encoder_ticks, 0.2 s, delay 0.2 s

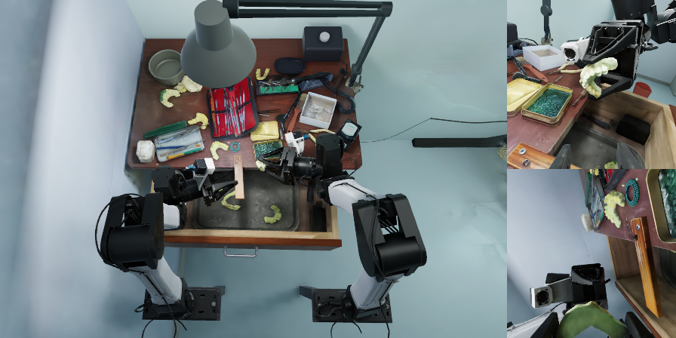R joints 12 111 50 30 -64 72, 370 8 97, 17 96 -23, -24 -19 -95, 54. L joints 6 113 29 64 75 8, 334 101 81, 34 -94 -9, -92 -35 19, 38. Camera 72 25 916, 33 2 -94, 1 -100 -1
2187,3314,2615,2385,1322,2873,54,2116,3333,2378,2781,2903,2137,38

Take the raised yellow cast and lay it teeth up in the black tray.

2199,3310,2566,2554,1301,3031,13,2092,3347,2383,2965,2885,1975,38
